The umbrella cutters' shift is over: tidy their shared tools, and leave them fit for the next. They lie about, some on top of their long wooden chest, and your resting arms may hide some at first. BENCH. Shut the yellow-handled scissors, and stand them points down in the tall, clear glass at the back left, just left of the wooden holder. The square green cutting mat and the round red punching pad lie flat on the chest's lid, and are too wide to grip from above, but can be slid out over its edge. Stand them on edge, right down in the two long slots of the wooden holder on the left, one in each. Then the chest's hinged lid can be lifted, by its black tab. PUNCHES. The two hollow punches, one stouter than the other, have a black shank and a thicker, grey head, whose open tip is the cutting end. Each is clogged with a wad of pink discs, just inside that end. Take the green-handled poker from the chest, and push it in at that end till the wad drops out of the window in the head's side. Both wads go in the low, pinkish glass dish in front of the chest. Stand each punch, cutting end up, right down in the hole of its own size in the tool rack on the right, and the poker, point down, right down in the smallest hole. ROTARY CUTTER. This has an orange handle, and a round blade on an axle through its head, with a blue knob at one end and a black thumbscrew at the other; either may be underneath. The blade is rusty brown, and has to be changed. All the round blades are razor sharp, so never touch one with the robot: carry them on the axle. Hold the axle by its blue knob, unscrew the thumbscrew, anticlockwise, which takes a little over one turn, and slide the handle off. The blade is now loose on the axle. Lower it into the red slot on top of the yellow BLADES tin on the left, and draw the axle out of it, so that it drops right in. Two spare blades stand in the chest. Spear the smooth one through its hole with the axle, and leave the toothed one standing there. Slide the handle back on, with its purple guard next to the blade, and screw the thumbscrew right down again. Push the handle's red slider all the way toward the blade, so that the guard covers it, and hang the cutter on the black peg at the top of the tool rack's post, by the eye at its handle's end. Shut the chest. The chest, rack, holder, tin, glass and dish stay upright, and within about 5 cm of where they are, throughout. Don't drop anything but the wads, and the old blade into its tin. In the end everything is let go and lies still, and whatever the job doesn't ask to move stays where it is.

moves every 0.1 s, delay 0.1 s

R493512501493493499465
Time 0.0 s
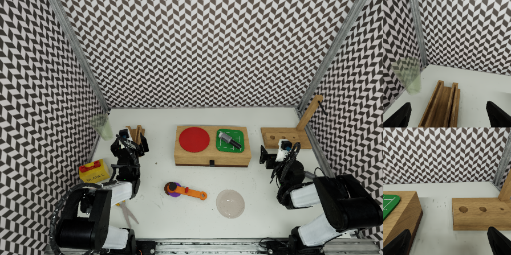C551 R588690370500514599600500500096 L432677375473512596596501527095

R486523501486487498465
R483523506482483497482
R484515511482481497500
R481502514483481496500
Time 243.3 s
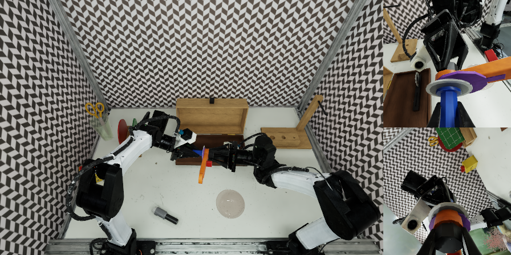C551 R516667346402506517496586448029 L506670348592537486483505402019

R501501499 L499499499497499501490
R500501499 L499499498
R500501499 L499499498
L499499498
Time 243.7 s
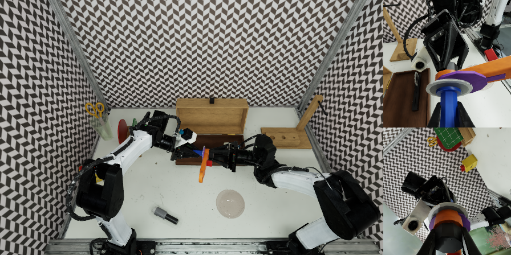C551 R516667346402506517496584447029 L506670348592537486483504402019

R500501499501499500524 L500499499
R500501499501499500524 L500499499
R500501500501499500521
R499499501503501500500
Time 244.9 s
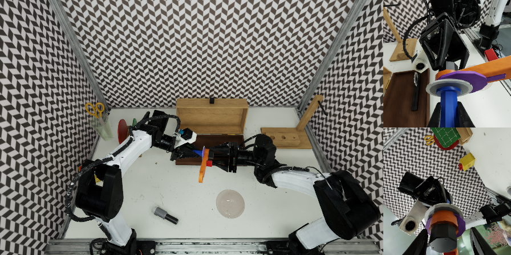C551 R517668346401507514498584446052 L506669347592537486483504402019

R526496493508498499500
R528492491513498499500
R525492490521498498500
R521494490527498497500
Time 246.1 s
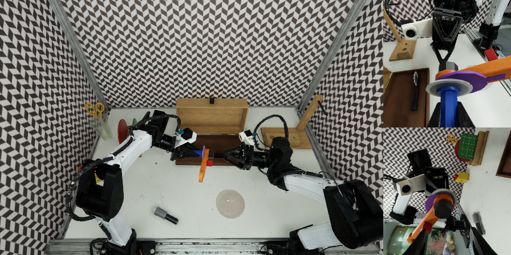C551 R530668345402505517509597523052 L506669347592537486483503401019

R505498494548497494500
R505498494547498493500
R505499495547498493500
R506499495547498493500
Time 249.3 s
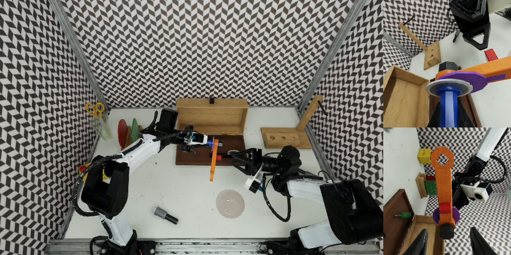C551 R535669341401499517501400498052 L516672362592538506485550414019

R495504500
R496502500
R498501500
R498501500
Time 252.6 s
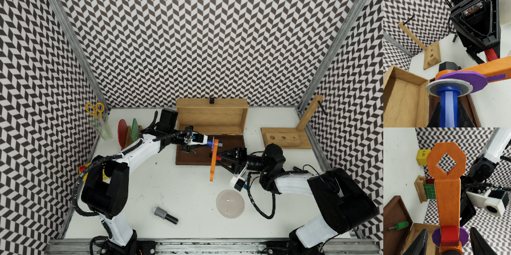C551 R523670344401499516501400498052 L516672362592538506485549414019

hold
hold
hold
hold
R501501500499500500460
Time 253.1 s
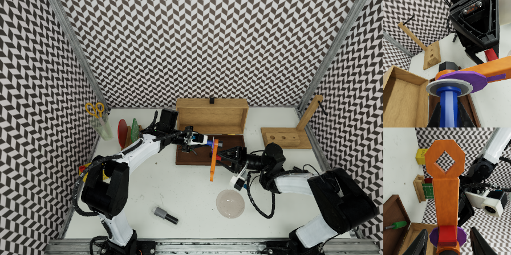C551 R523670344401499516501400497052 L516672362592538506485549414019

R501501499500500500460
R500501499500500500467
R500501499500500500482
R501500500500500500482
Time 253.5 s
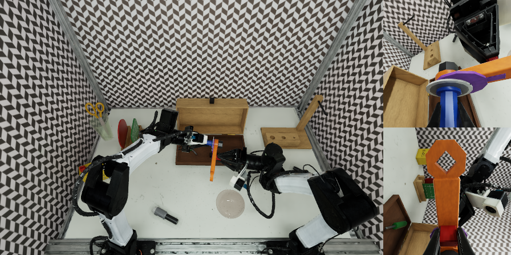C551 R523670344401499516500400497020 L516672362592538506485549414019

R501501499500500500482
R500501499
R500500499
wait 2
R501501501
R502501503
R502500506
R502500509
R503500513
R503500516
R503500515
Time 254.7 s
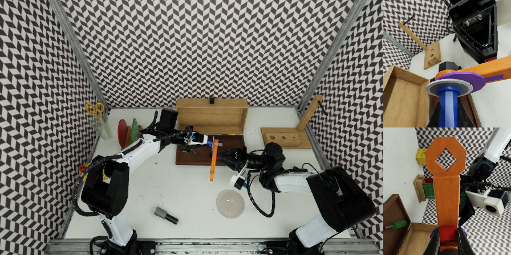C551 R524670346401499516501400497020 L516672362592538506485550414019

R503499513
R502499509
R502499508
R502499507
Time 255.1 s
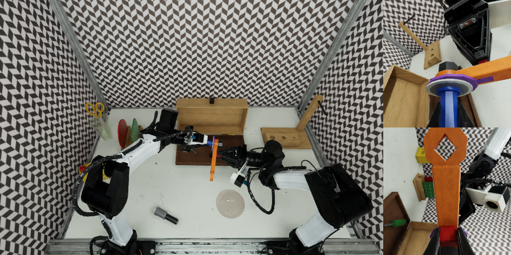C551 R524670347401499516501400497020 L516672362592538506485550414019

R502500507
R502500507
R502499506
R501500504
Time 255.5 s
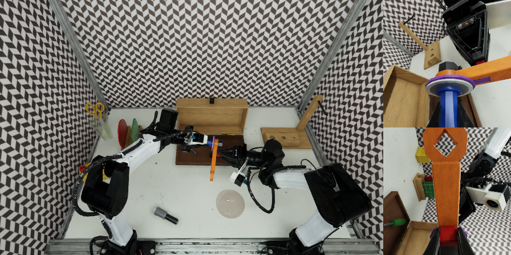C551 R524670348401499515501400497020 L516672362592538506485550414019

R501500502
hold
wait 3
R501500501500501500534
R501500501500501500534
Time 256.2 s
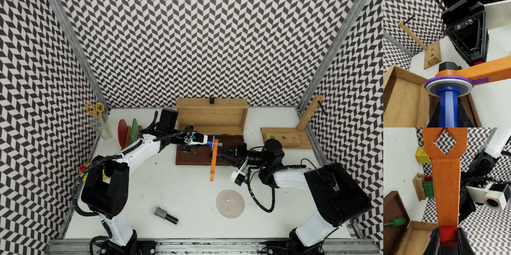C551 R524670349401499515501400497026 L516672362592538506485549414019

R500499501500501500526
R497499498 L500499503
R496500491 L500499503
R497500485 L500499504
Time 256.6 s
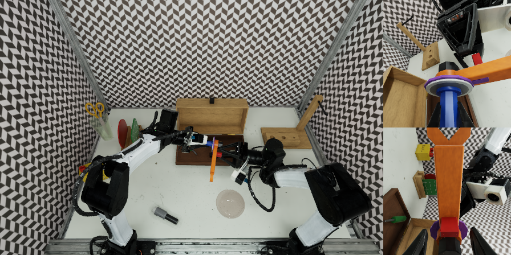C551 R525670350402499517500400498052 L516672361593538504484548414019

R498500477500501500500 L500499504
R499500470 L500499504
R495498466 L500499503
R491499467 L500499503
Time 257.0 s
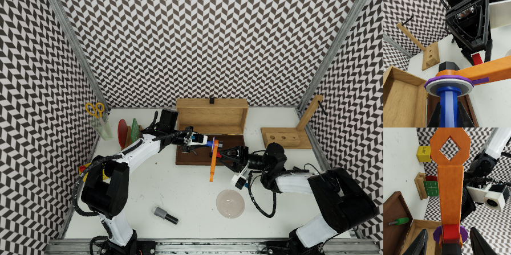C551 R525671344402499518500400498052 L516672361593538504484548414019

R489500470501498501500 L500499503
R490501475 L500499503
R495501484 L500499503
R498498489 L500500502
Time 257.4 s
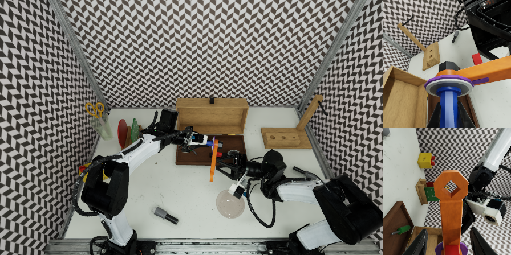C551 R522672336401500517500400499052 L516672361593538505485549414019

R500496492 L500500502
R500496492
R500496492
R500497491
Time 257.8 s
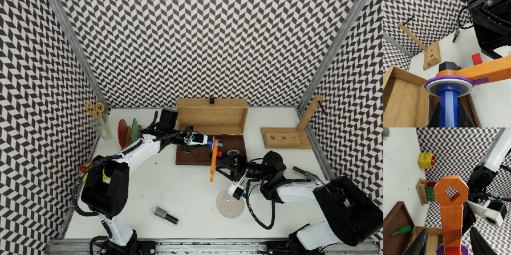C551 R522671336402500518500400499052 L516672361592538506485549414019

R499497493
R499498495
R499499498
hold
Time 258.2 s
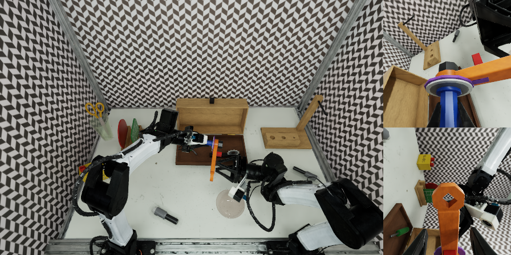C551 R522671335401498517501400497052 L516672362592538506485549414019

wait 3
R499500501
R497499503
R493499503499501501500
R489499504
R487499505499500501500
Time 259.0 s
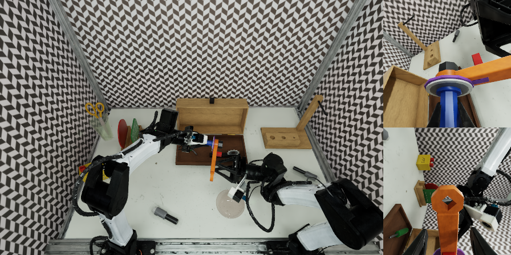C551 R521670334401498517501400497052 L516672362592538506485549414019

R486500507
R488498508499500501500
R490498507
R494498506
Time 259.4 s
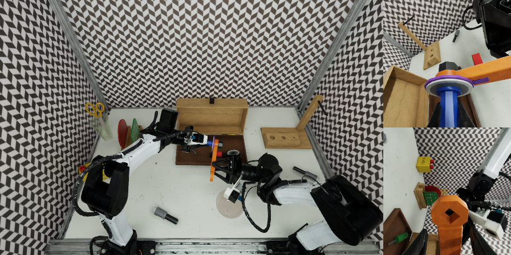C551 R517671334401498516502400498052 L516672362592538506485549414019

R496498506
R497498506
R497498506
R497498505
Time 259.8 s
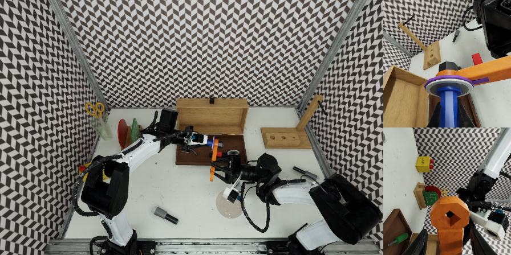C551 R517671334401498516502400499052 L516672362592538506485549414019

R498498504
R499499502
hold
hold
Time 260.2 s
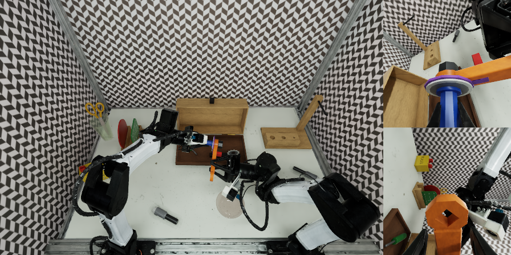C551 R516670335401497516502400498052 L516672362592538506485549414019

hold
hold
hold
R500500500500499500460
R500500500500499500460
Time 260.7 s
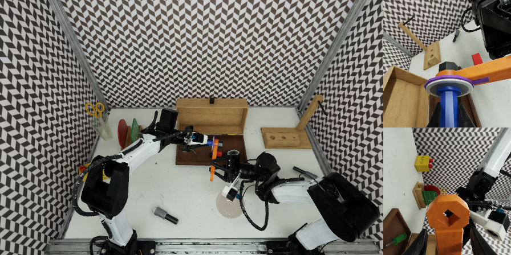C551 R516670335401497516502400499043 L516672362592538506485549414019

R500500500500499500467
R500500500500499500476
R500500500500500500476
R500500500500500500476
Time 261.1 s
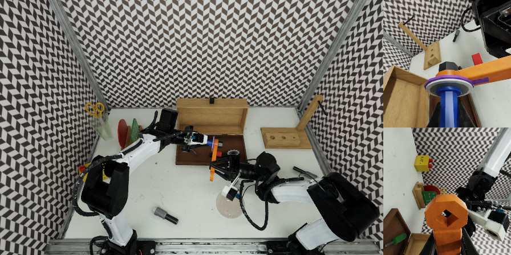C551 R516670335401497516503400498026 L516672362592538506485550414019

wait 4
L500500500499500500532
L500500499499500500532
L500500499499500500526
L499502498
R500498500 L499503498
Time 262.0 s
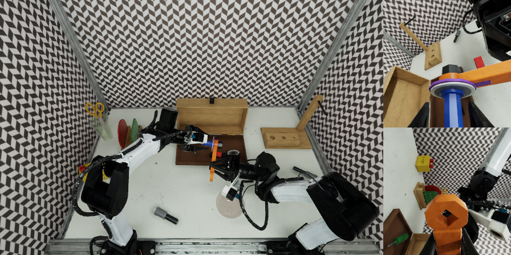C551 R516671336401498516502400500026 L516671362593537506485550414049

R500498500 L499503498
R500498500 L499503498
R500498500 L499504497
R500498500 L495504496499501501500
R500498500 L492504495498502501500
L485503494498502502500
L479502494499502502500
R502499503498501500490 L471497499
R504501506495502500490 L467491501501500500500
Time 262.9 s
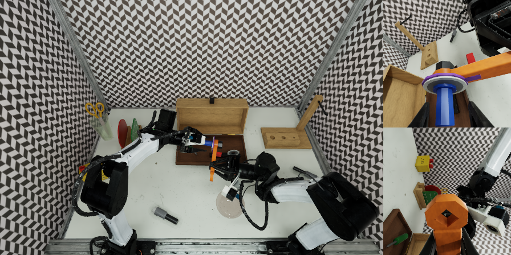C551 R516671336401498516502400500026 L513673361592539503483547413049

R511502516489506500490 L471487502502499499500
R517503524483509501490 L476485502503499499500
R528503538477514502490 L485487500503500499500
R535502546474518503490 L490489499
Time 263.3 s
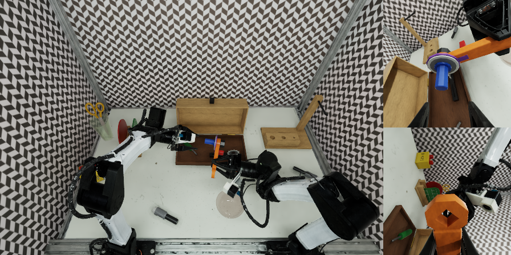C551 R519671340402499521503400507025 L505671363592539505485547413049

R544501551472521505490 L494492498
R549500552470522507490 L495493498
R553499549470523509490 L496492499
R555498546471523511490 L496492499
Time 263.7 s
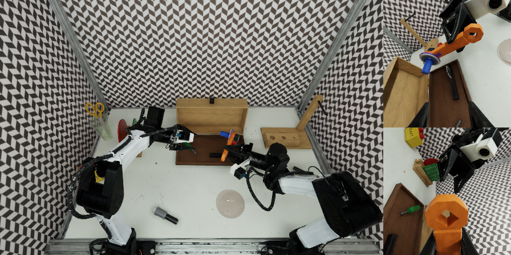C551 R533672356409502542511405529025 L504671362592539505485547413049

R558498541472523512490 L496492499
R560498537472523514490 L496493499
R563497533473524515490 L498495499
R564496530474524517490
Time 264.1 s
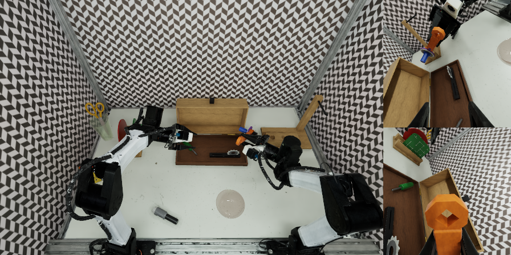C551 R551671370422506562530417547025 L503669362592538506485549414049

R566496525476524518490
R568497522477524519490
R569497517478524520490
R570496513479524521490
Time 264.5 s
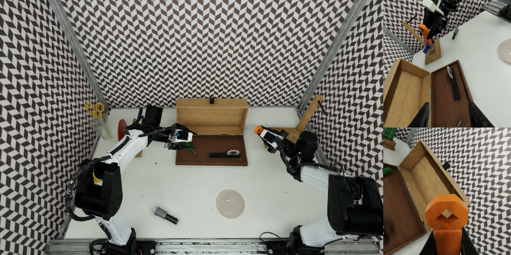C551 R573671379439511579555434552025 L503668362592538506485549414049

R570495508481524522490
R570495504483525523490
R570495499484525524490
R569495496486525524490
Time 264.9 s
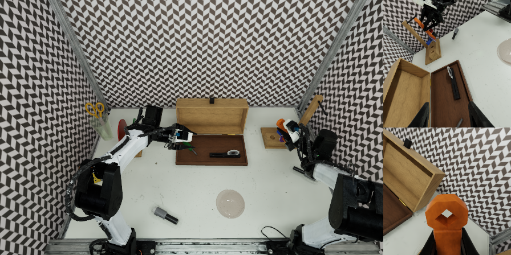C551 R599670383462516591581458541025 L503668362592538506485549414049

R568493492488524524490
R565492490490523523490
R559492487491522522490
R555491485493521520490
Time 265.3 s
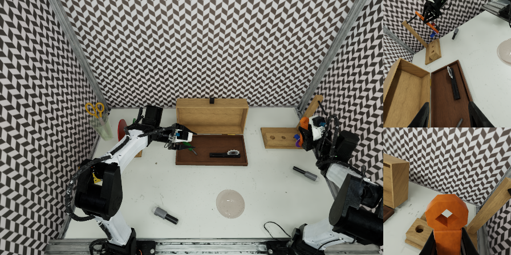C551 R622669381483520596595479522025 L503668362592538506485549414049

R548491484495518518490
R544491484497517516490
R535491487498514513490
R529491491499512510490
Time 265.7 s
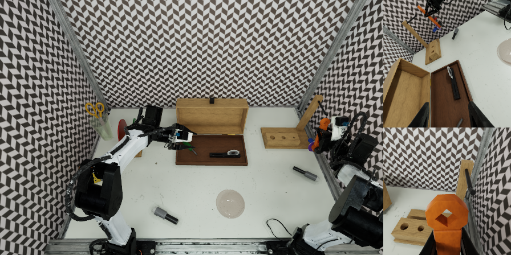C551 R635668377496523597600493506025 L503668362592538506485549414049

R519492497500508507490
R512494503500506505490
R507499508500504504490
R505503511500503504490
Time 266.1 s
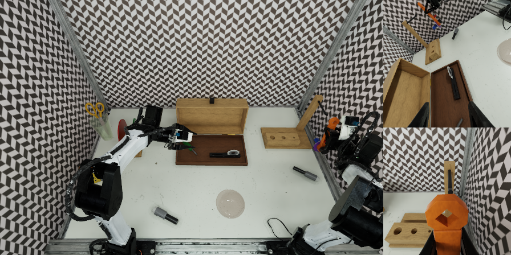C551 R641666377503522597600497498025 L503668362592538506485549414049

R504506513499502504490
R501505515
R500501515
R499500513
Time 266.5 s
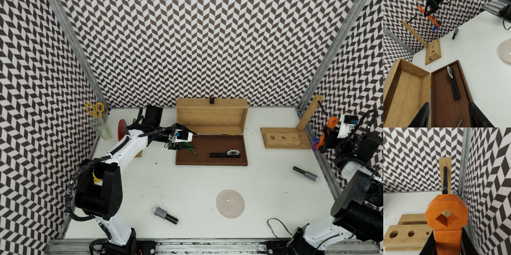C551 R642669380503524597600500497025 L503668362592538506485549414049

R500499510
R500498508501500501490
R501497506
R500496505
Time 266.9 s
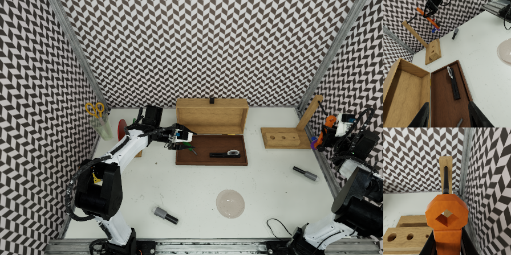C551 R642670382503525597600500497026 L503668362592538506485549414049

R499497504
R499497503
R499497503
R499497503
R500498503
hold
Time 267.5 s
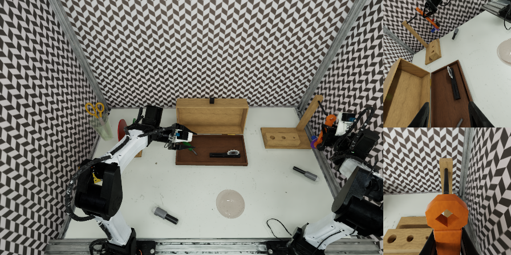C551 R642670383503524597600500497026 L503668362592538506485549414049

hold
hold
hold
hold
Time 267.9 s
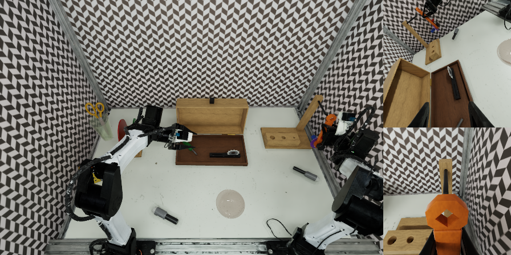C551 R642669383503524597600501497026 L503668362592538506485549414049

R500500501
R501501502500501500490
R501502505
R500503507499501500490
R499504508
R499503508
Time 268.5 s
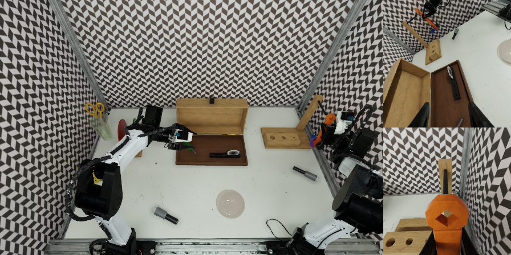C551 R642670385503524597600501496026 L503668362592538506485549414049

R499503506498501500490
R500503505
R500502503
R500504501
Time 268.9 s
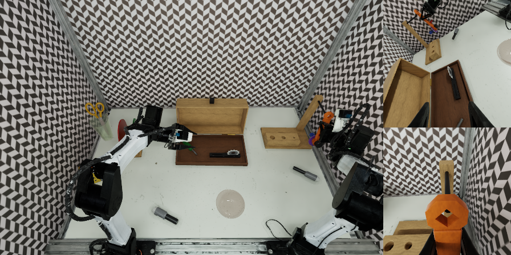C551 R641670387504524597600500496026 L503668362592538506485549414049

R500506499
R500505499
R500505499
R500505499
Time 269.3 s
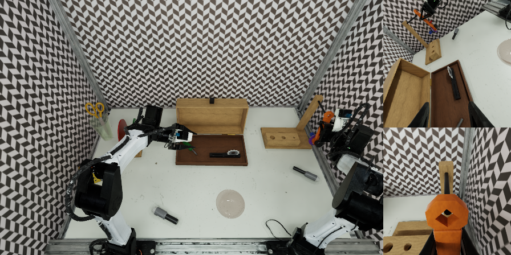C551 R641670388504524597600500495026 L503668362592538506485549414049

R500504499
R500502499
hold
hold
